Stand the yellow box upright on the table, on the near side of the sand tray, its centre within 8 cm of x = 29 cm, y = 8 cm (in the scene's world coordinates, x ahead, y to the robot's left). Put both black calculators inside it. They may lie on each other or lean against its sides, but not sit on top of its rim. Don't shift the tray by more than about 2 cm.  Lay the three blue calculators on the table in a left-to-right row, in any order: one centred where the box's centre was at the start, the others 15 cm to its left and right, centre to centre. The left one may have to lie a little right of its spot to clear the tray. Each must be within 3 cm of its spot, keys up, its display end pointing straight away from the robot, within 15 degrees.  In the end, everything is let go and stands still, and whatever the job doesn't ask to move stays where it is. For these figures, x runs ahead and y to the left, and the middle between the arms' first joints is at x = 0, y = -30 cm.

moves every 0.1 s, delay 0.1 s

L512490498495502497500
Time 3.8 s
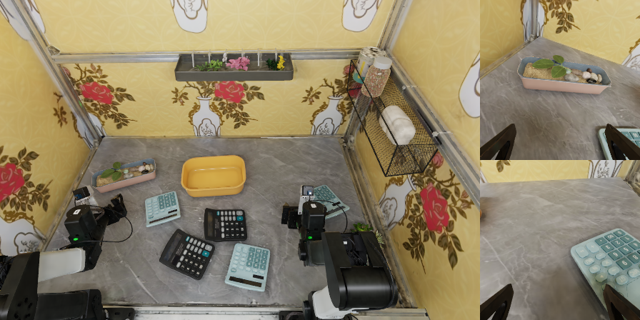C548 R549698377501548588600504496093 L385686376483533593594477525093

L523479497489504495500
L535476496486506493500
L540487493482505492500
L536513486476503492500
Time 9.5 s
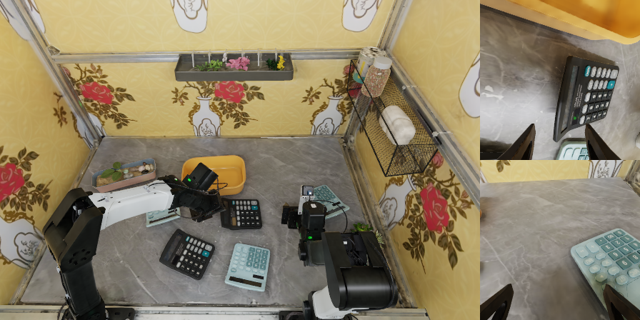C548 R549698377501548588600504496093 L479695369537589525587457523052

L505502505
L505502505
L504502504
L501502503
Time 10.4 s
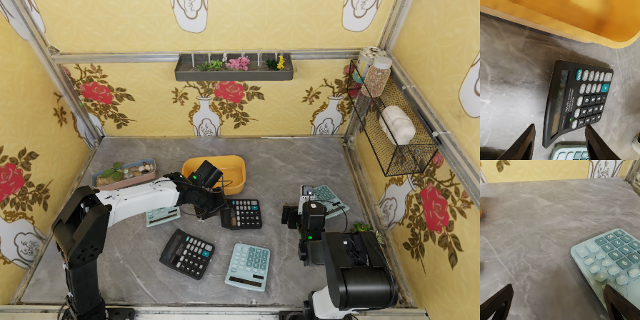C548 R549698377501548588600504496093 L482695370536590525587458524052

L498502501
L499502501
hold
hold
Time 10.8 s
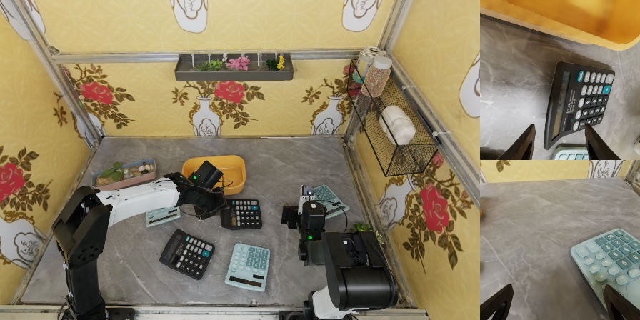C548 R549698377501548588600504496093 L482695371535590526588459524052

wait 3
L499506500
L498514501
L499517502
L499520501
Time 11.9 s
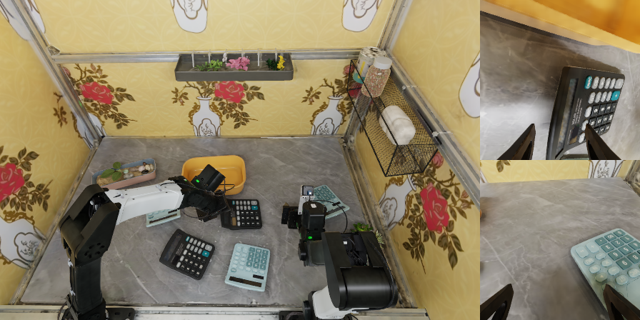C548 R549698377501548588600504496093 L483701372535590526588459524052

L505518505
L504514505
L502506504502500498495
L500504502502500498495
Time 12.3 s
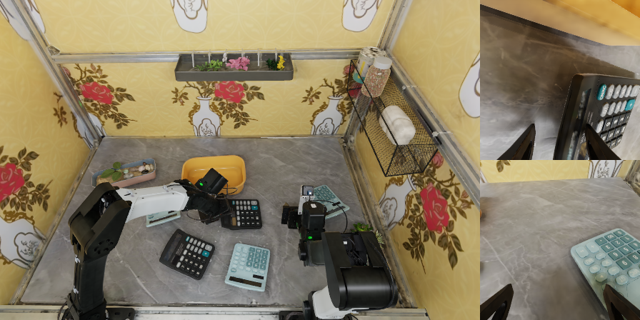C548 R549698377501548588600504496093 L484707373534591525588460524050

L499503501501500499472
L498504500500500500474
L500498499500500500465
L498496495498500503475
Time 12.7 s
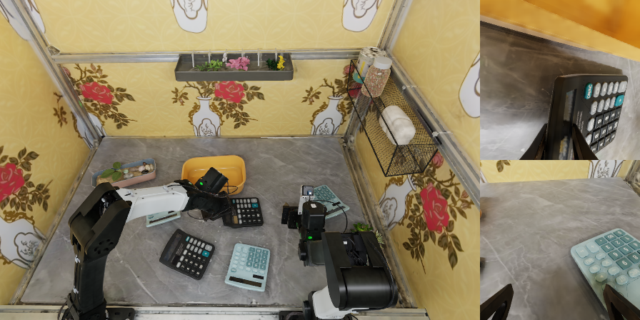C548 R549698377501548588600504496093 L487704375540587529586453522022

L496491491496500505479
L492493485493499509484
L491494483491498511488
L490496482489498514492
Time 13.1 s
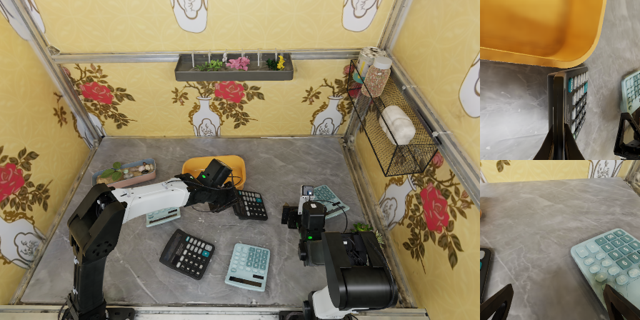C548 R549698377501548588600504496093 L494692378545583533583447518008

L498493485490498512493
L508488490492499509493
L506480492494499506493
L501470494496499503493
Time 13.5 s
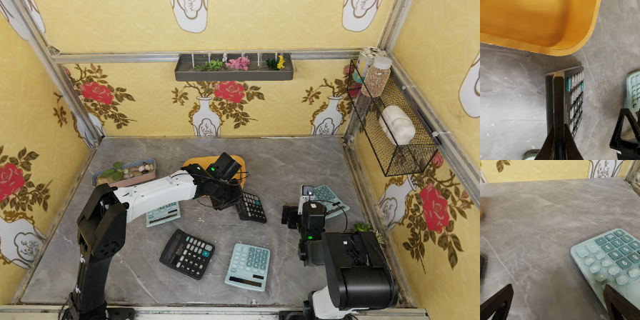C548 R549698377501548588600504496093 L497688375537589527588457522008

L495475497498499502493
L495484498
L495494499
L496495500
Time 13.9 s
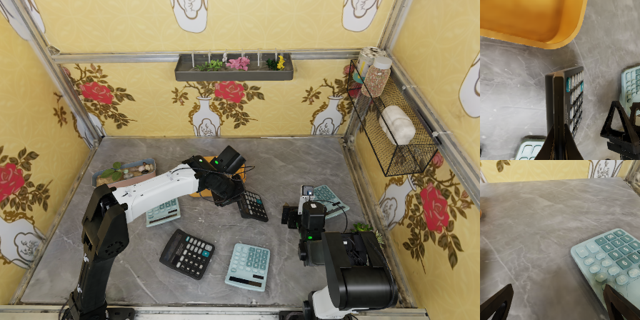C548 R549698377501548588600504496093 L496684374534591525589460523008

L499494502
L500493503
L500493503
L501493502
L502493502
L501493502
L501493502
L501494501
L501494501
L501494501
L501494501
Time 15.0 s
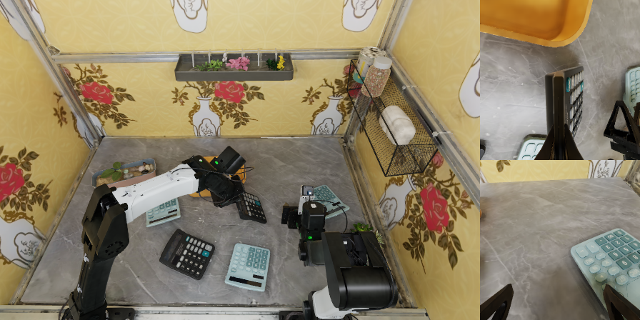C548 R549698377501548588600504496093 L496684373534591525589461523008

L501495501
L500495501
L500497500
hold
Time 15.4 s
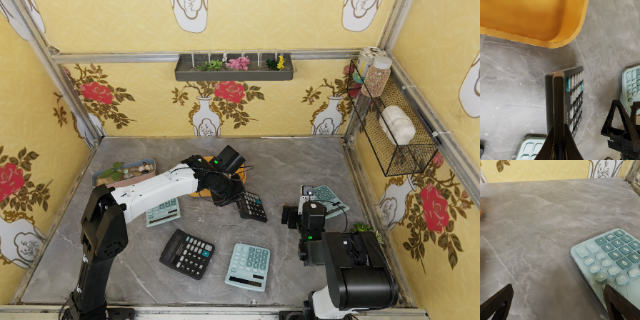C548 R549698377501548588600504496093 L496682374535590526588459523008

hold
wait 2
L496488506500501498494
L492475512501502496494
L485469522502503494494
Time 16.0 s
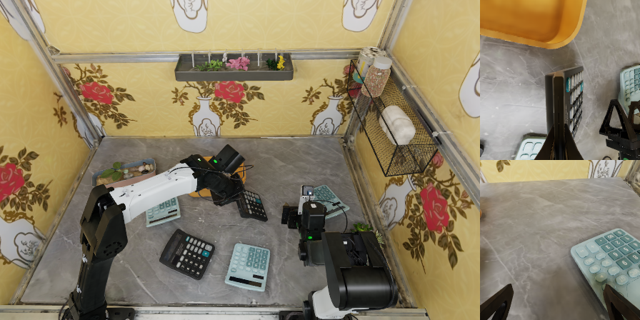C548 R549698377501548588600504496093 L496680375536589526587458523008

L479470527502504493494
L478478525501505494494
L478488525501507495494
L480495525501509494494
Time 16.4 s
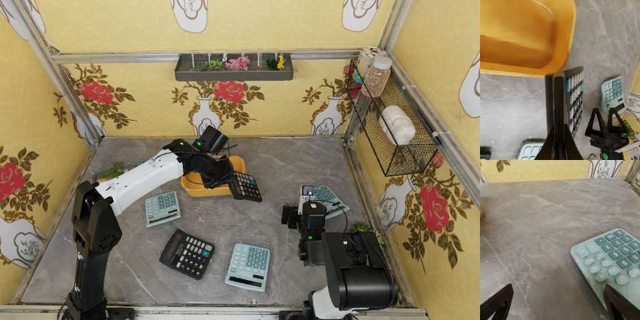C548 R549698377501548588600504496093 L488671387543585531583450522008

L482498525501509494494
L483500529502509492494
L485502532503509491494
L488506532503510491494
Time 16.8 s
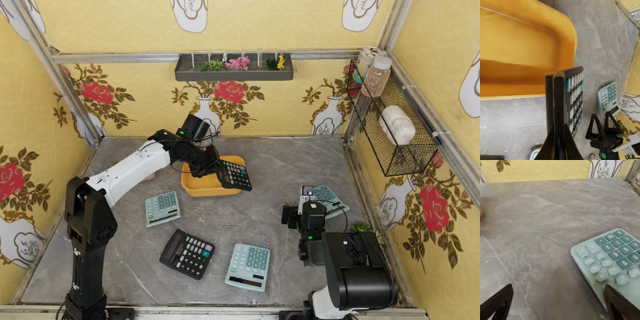C548 R549698377501548588600504496093 L479668397549581531581444519008

L488514534503510492494
L489522535502510492494
L491526531501510493494
L492530528501509492494
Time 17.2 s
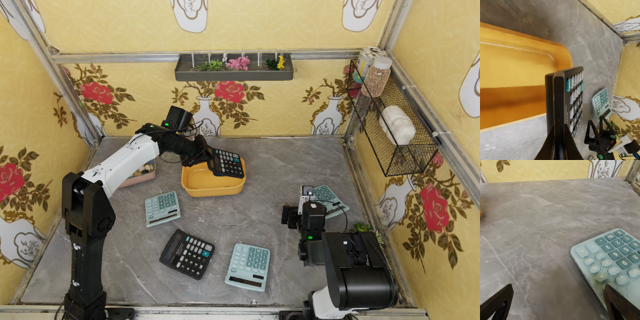C548 R549698377501548588600504496093 L471669408556576532577437514008

L493530527501509492494
L502532518499508499494
L510536511496506508494
L516537503494505514494
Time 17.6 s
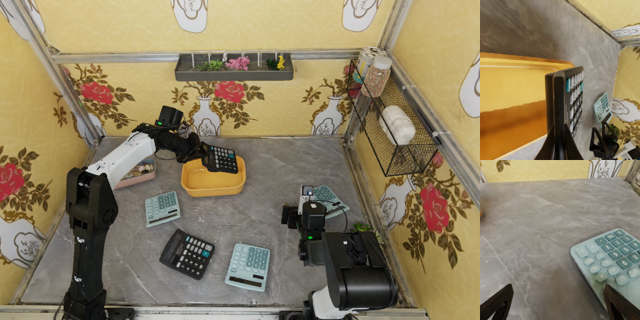C548 R549698377501548588600504496093 L467674417559574532575435511008

L516540496491503519494
L511548491491503516494
L503557490490502512494
L496558489490501508494
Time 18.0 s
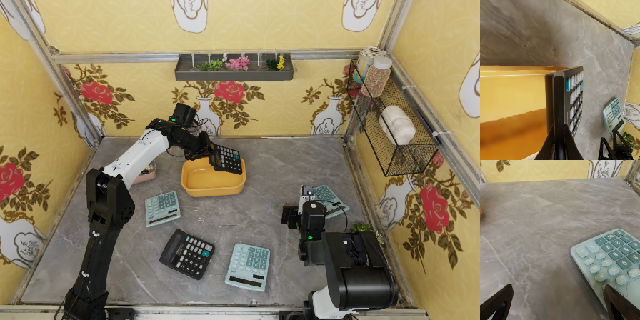C548 R549698377501548588600504496093 L474676417552580531582443508008

L495556491491501506494
L493556488490501507494
L491555484488501508494
L484558481487501509494
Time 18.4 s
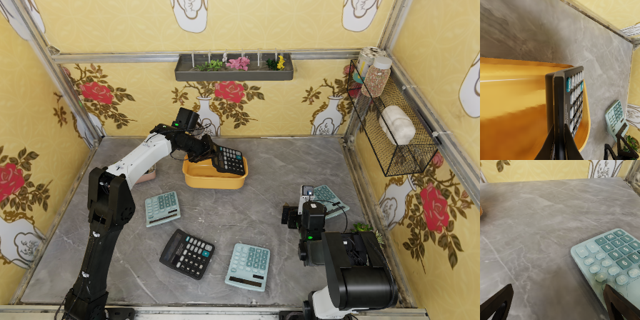C548 R549698377501548588600504496093 L475680420553577534581442506008

L480559480487501508493
L480552484490501506514
L483537493496501503512
L482532493497501503517
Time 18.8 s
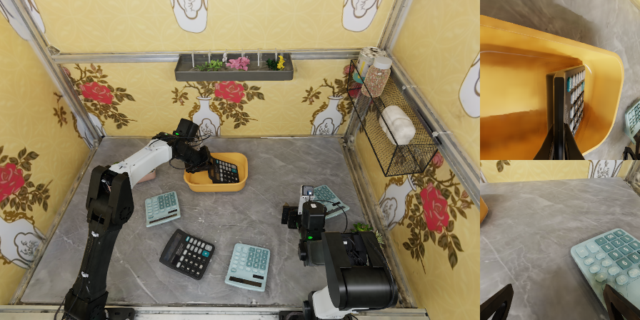C548 R549698377501548588600504496093 L469694415548584527585448512019

L484527492498502502508
L489515494499503501513
L495506496501503500509
L500504497500503499506
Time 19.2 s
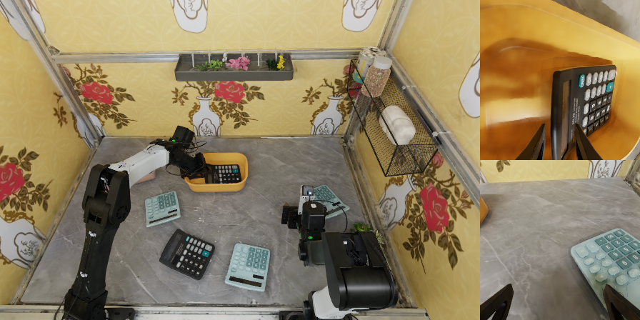C548 R549698377501548588600504496093 L464699415546585527585449513035

L501507494499503500500
L500511492497503500500
L499512491496503501500
L497507491496502501500
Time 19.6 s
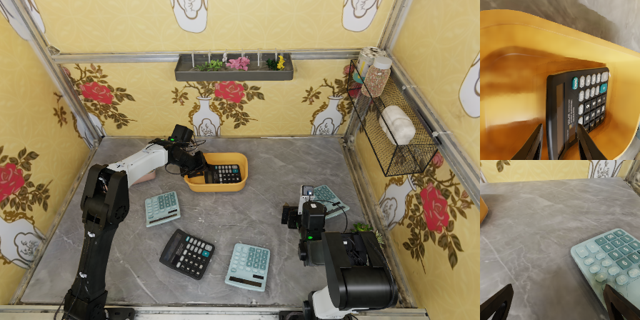C548 R549698377501548588600504496093 L465699415547584527585449511036

L495502492497501501500
L492496491497500501500
L489490490
L488481490
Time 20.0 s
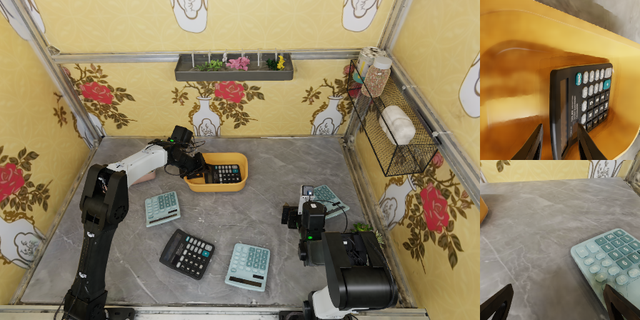C548 R549698377501548588600504496093 L463698414547584526585449511036

L487476489
L487467488
L486460487497501501500
L490469490497501501500
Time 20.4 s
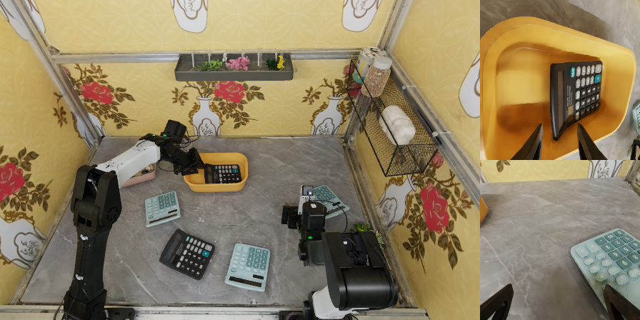C548 R549698377501548588600504496093 L460688412547584526585449511036

L495479493
L498493493497500500500
L499501494496500501500
L499501496
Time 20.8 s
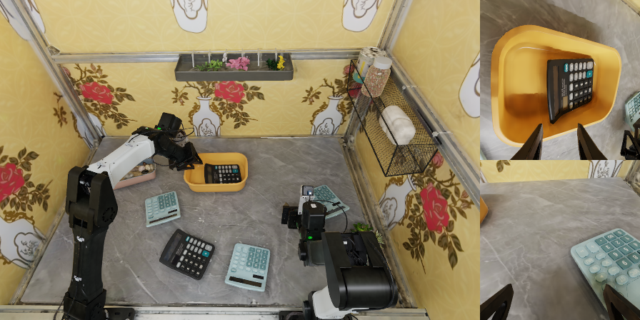C548 R549698377501548588600504496093 L458683411547584526585449511036

L500501497
hold
hold
L501502500
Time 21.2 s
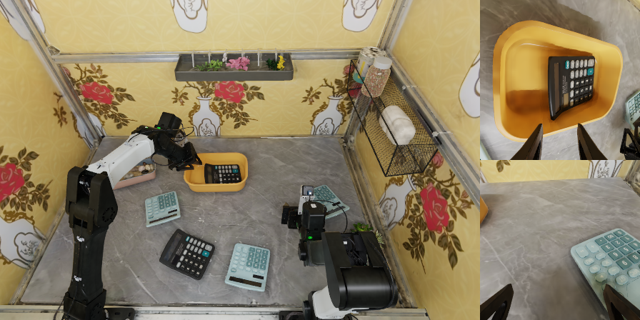C548 R549698377501548588600504496093 L458682410547585525585449511036

L501503500
L501504500
L500505501
L500504501
L500504500
L501504500
L501505500
L500505500
L500504501
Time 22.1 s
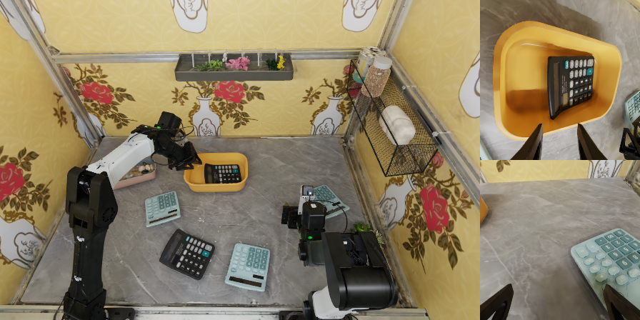C548 R549698377501548588600504496093 L458682410547585525586449512036

L500503500
hold
hold
hold
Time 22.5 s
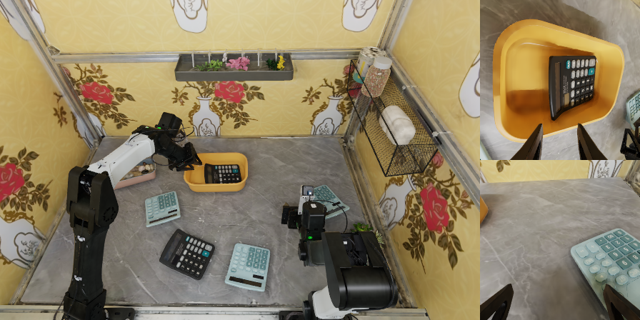C548 R549698377501548588600504496093 L458683410547585524586450512036

L490504506503501507500
L481507510505502514500
L481507510505502514500
L477507510506503517500
L475507509505503519500
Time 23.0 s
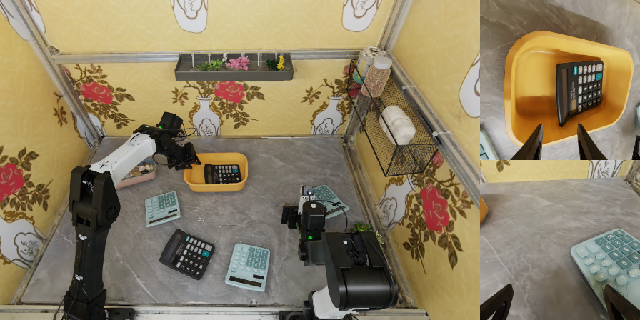C548 R549698377501548588600504496093 L455685413539588527590457508036

L475507510505503519500
L480505507504503515500
L482507504502503514500
L483506504502502513500
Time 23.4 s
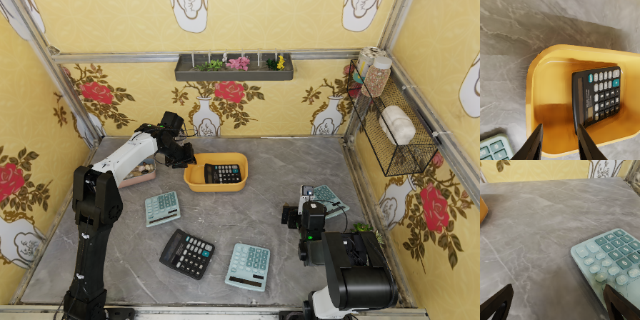C548 R549698377501548588600504496093 L451687415528591530595469504036

L484506505502502512500
L485507504502502512500
L486506504502502512500
L487505504502502512500
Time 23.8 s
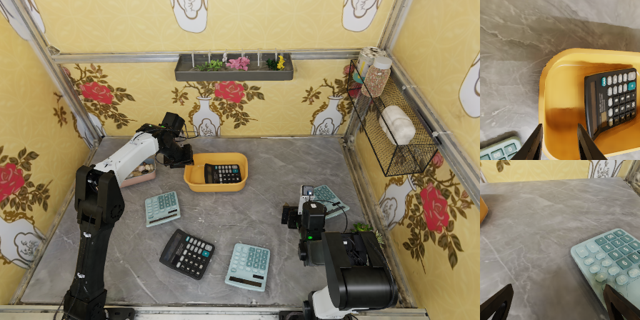C548 R549698377501548588600504496093 L448689417521593531597477503036

L488504504502502510500
L490502502501502508500
L492500501501501506500
L494500500501501505500
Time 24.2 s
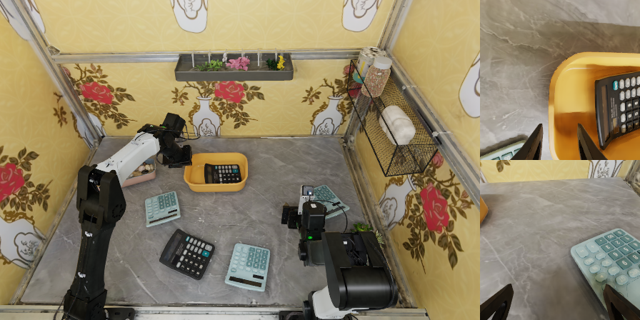C548 R549698377501548588600504496093 L446690418516593533598483501036

L495499500500501504500
L495499500500501503500
L495499500500501503500
L496500500
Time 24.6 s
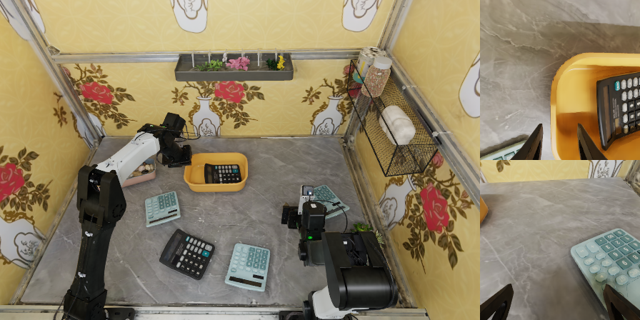C548 R549698377501548588600504496093 L445690418515593533599484501036

L497500500
hold
hold
hold
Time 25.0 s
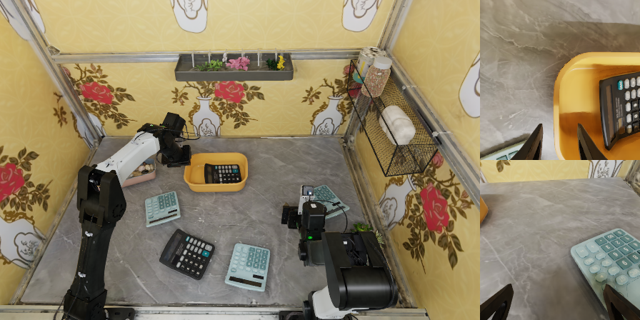C548 R549698377501548588600504496093 L444689418513594533599486500036

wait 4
L502514502
L503528504
L503539505
L502545504
L502537505
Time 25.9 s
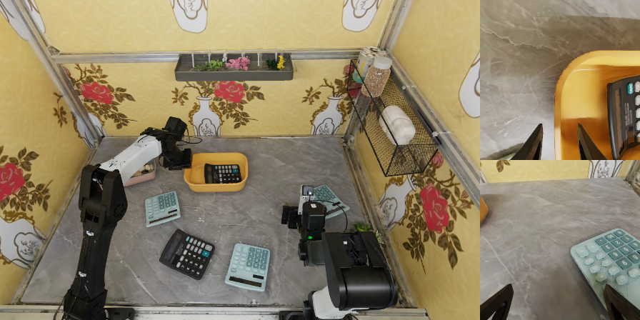C548 R549698377501548588600504496093 L445699418513594531599487500036

L502525506
L502513507503499499500
L502508505503499499500
L501507502
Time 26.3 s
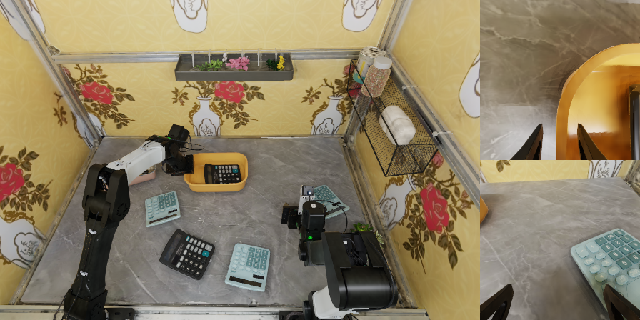C548 R549698377501548588600504496093 L445704420513594532599486500036

L499508500
L499508499
L499507499
L499506499500499500485
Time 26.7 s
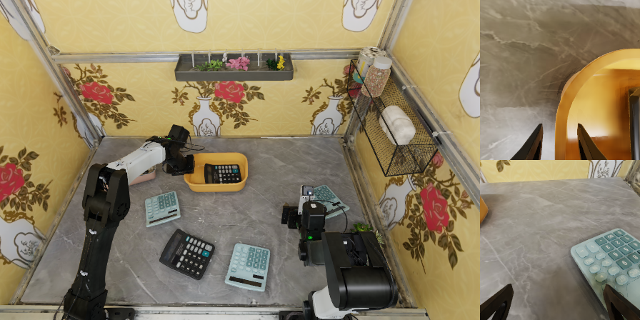C548 R549698377501548588600504496093 L445704420513593533599486500036

L499506498499499500485
L499503498500499500482
L500501499500499500489
L500500499500499500490
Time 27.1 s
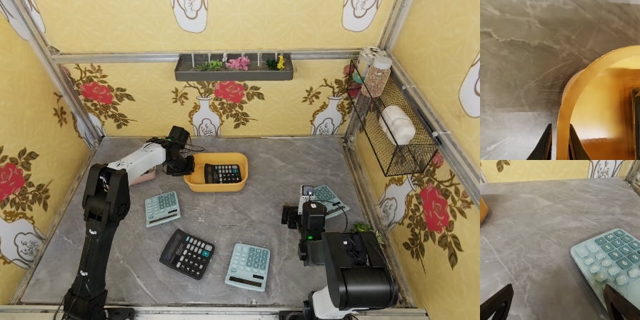C548 R549698377501548588600504496093 L445706419513594533599486500012

L500497500500499500495
L500495500500499500492
L500493500500499500495
L499486500
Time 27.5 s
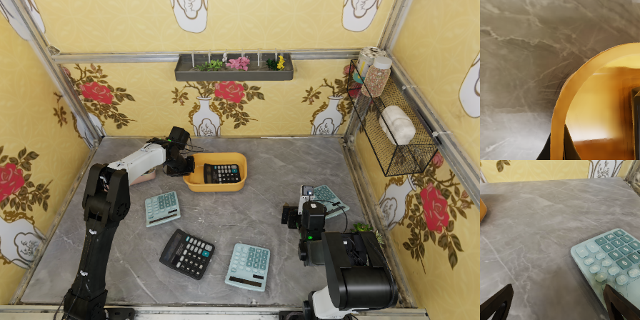C548 R549698377501548588600504496093 L445706420513594533599486500005

L499479500
L499466500
L501455501
L504460503502500497496
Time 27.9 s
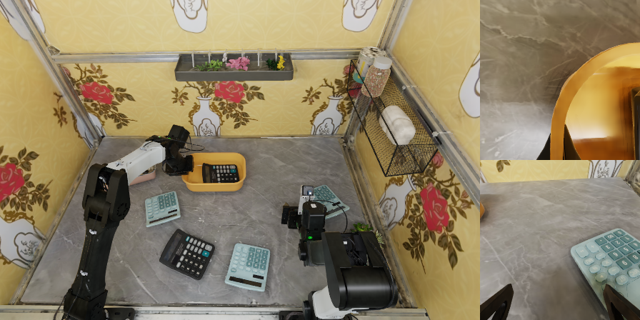C548 R549698377501548588600504496093 L443702419509595531599490502005

L505470503502501496496
L505482501501501496496
L505484501502501496496
L507483504503501496496
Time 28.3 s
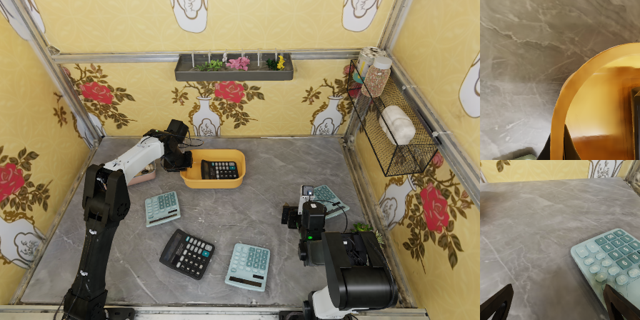C548 R549698377501548588600504496093 L443699418508595530600491502005

L508482506504501496496
L507482506504501496496
L506485505504501496496
L504491502502501497496
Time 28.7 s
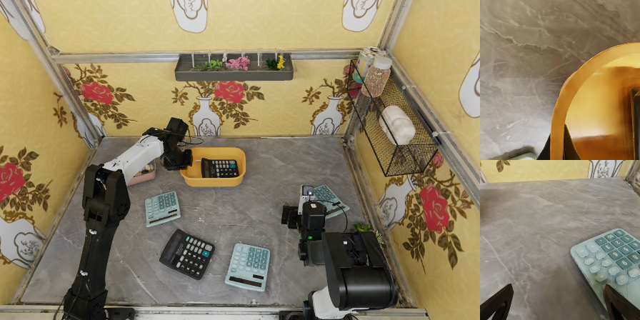C548 R549698377501548588600504496093 L444696419510594531599489501005

L503492501
L502492502
L501492502
L501493502
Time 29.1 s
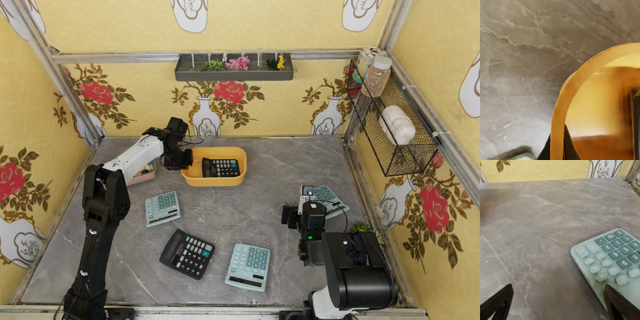C548 R549698377501548588600504496093 L445696419512594531599487501005

L501493502
L501493502
L500493502
L500494502
L500495502
L500498501
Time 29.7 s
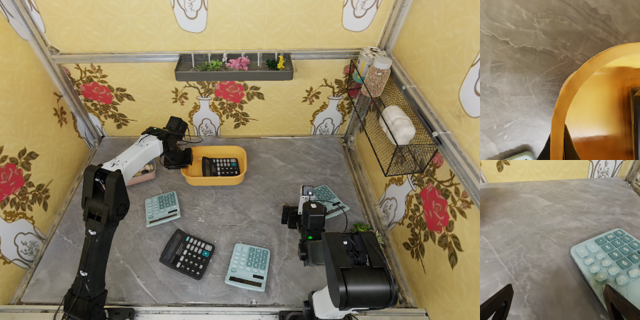C548 R549698377501548588600504496093 L445694419512594532599487501005

hold
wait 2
L494487494500496500496
L489472488500492500496
L476462473500485500496
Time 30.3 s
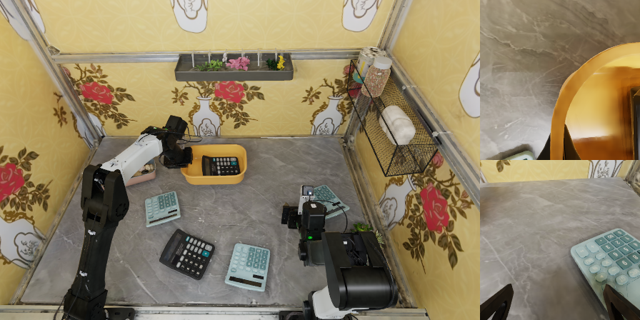C548 R549698377501548588600504496093 L445691419513593534599486501005

L465460459498480501496
L459475453496479502496
L458491458495479502496
L459506461494480502496
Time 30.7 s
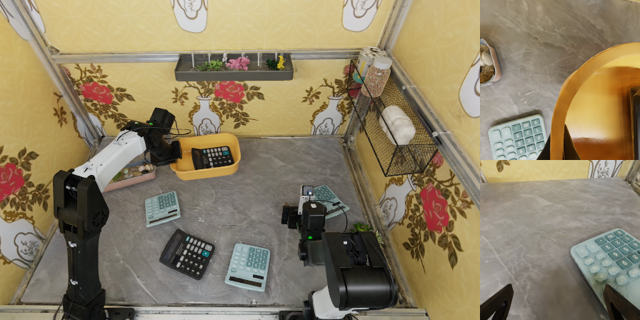C548 R549698377501548588600504496093 L436674408509592539597483516005

L469515473494485503496
L471514475496485503496
L471510475498485502496
L465508467498483502496
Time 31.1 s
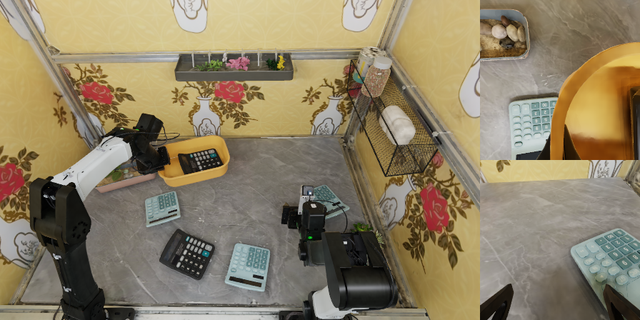C548 R549698377501548588600504496093 L428676398504593536595485529005

L471505477498486502496
L471506478499486502496
L470511475498485502496
L465516465496484502496
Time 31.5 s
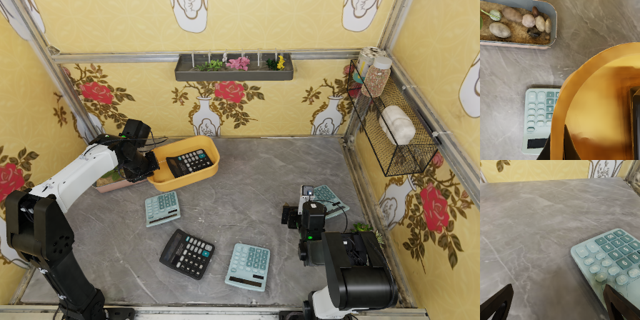C548 R549698377501548588600504496093 L420674390501593538590483539005

L471514474497487503496
L471512476498486503496
L470514474498486503496
L465517467496484503496
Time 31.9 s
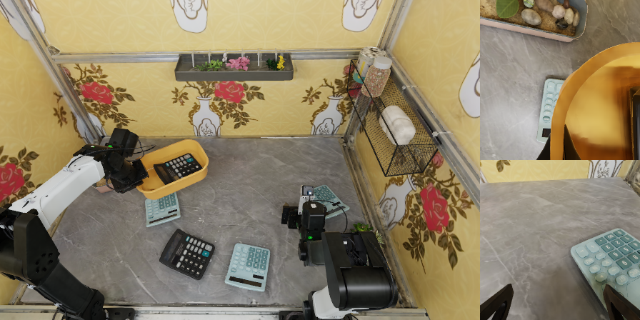C548 R549698377501548588600504496093 L412674382497593538585483549005

L471515474496487503496
L471515475497487503496
L470518471496486503496
L465522463495484503496
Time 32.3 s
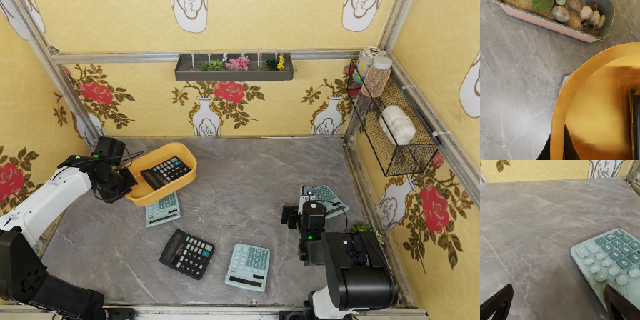C548 R549698377501548588600504496093 L404675373493592538579482558005

L472518472495487503496
L472518473496487503496
L471519471495487502496
L466523463495485502496
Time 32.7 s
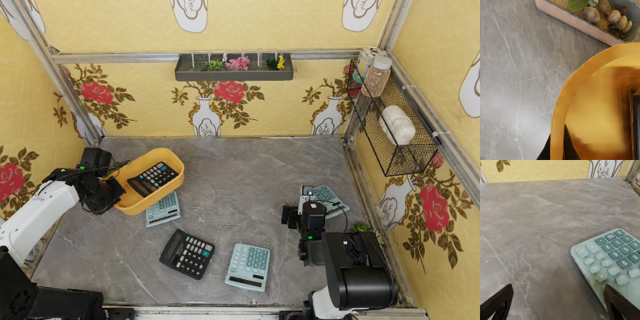C548 R549698377501548588600504496093 L396676365489592537572482567005

L473519471495488503496
L475520471495488503496
L473522470494487502496
L467526463493485502496
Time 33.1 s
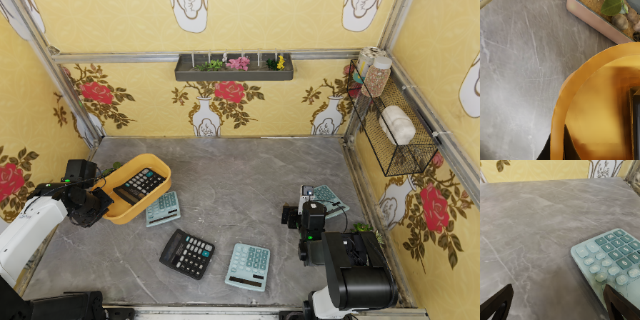C548 R549698377501548588600504496093 L388678357484592536564482575005

L474522471494488502496
L476522471494489501496
L475524469494489501496
L470528463493486501496
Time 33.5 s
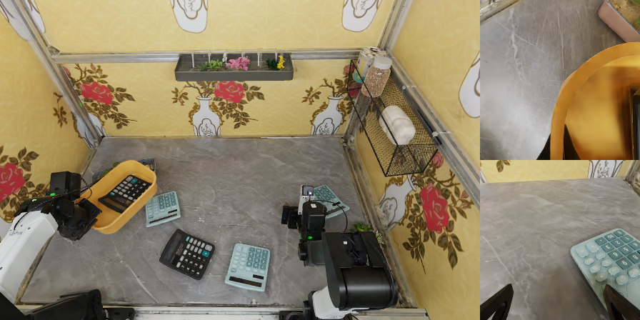C548 R549698377501548588600504496093 L380681348480592534553481583005

L478523472494490501496
L480524474494491501496
L478527473494490500496
L474532467494488500496
